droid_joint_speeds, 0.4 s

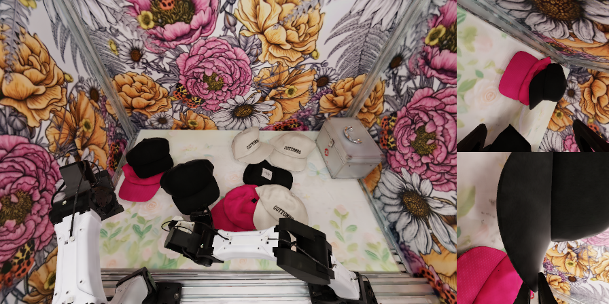R joints 77 130 91 -21 65 -39, 257 139 101, 93 0 -37, 36 13 92, 9. L joints 28 61 55 -45 0 -90, 262 441 211, 57 29 -77, 68 36 64, 93. Camera -61 58 795, 64 -1 -76, -1 -100 0

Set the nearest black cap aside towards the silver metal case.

[-0.03, -0.38, -0.31, -0.33, -0.01, 0.29, 1.00, 0.00, 0.00, 0.00, 0.00, 0.00, 0.00, 0.00]
